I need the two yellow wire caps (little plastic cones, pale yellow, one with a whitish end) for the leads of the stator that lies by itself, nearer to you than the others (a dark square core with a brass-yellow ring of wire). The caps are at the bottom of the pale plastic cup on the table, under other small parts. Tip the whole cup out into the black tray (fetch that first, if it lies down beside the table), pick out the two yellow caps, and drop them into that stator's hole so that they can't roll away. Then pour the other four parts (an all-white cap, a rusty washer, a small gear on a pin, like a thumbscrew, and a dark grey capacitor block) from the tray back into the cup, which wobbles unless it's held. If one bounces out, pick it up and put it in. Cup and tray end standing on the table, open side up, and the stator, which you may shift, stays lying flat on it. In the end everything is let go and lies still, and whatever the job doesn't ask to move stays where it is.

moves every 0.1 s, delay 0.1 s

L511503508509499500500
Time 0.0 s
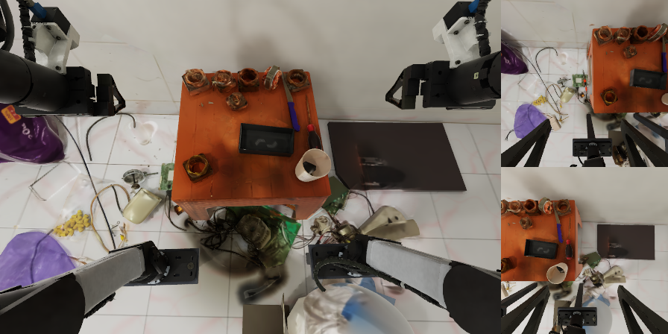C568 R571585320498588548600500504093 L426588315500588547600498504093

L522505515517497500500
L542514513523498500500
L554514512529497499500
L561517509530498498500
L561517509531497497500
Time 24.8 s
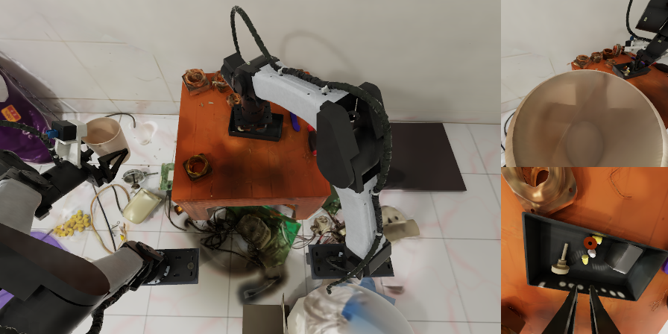C568 R499655343503599512600496508019 L413626314542539582590496456070

R498482514508504504500
R498481512507503503500
R498482511507502503500
R498482511507502503500
R498482510506501503500
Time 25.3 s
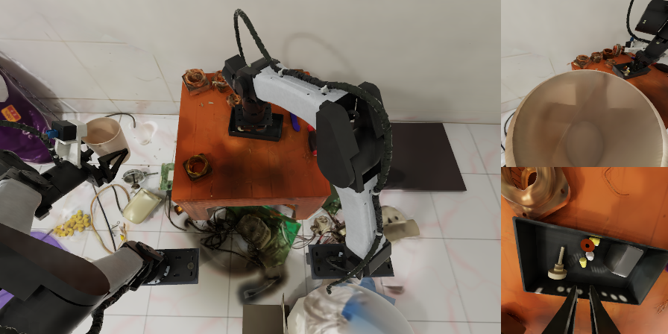C568 R499655345502599514600497506019 L413626314542539582590496456070

R499484508505501502500
R499489505503500501500
R499495503
R498499502
R498499501
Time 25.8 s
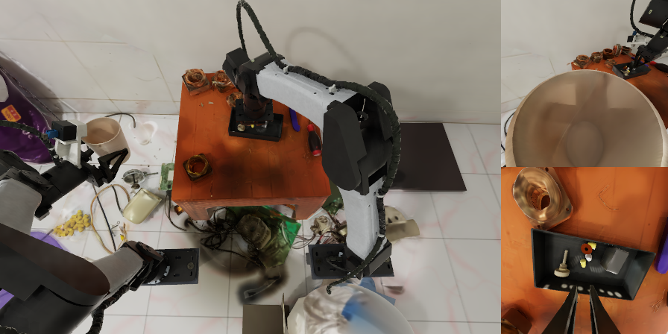C568 R499650347501598518600499505019 L413626314542539582590496456070

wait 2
R500502499
R500502498
R500502498
R500503498
R501503498
R501503499
R501502499
R500502498
R500502499
R500502499
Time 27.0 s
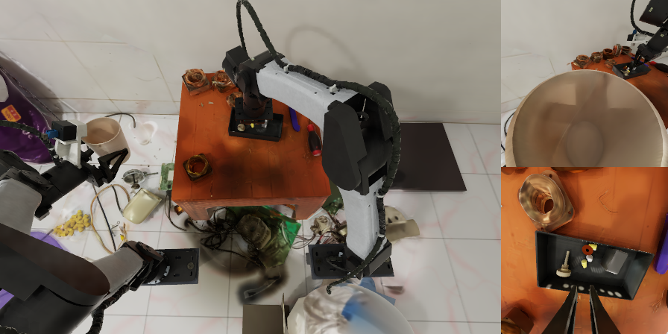C568 R499650347500598519600499505019 L413626314542539582590496456070

R501502500
R499508504501500501500
R498515508
R498521510
R500527509
R501530508
R502529506
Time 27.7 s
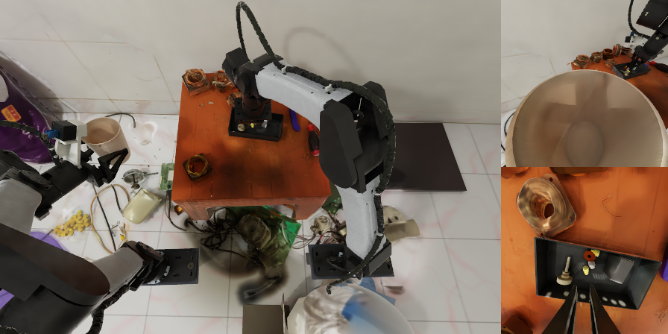C568 R498654350499598520600500504019 L413626314542539582590496456070

R503528502
R504528499498500499500
R504523498
R503519499
R503515498
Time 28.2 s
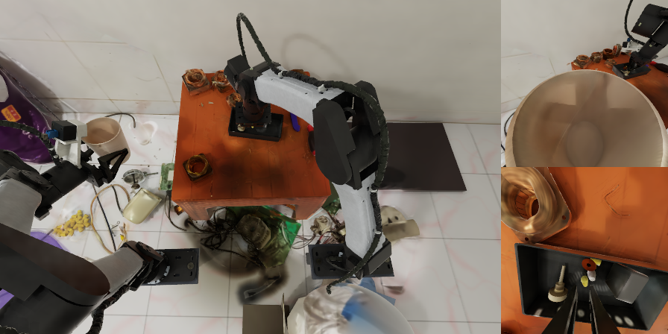C568 R498658350500598520600499504019 L413626314542539582590496456070

R503514498
R504514498
R504514497
R503512497
R502508498
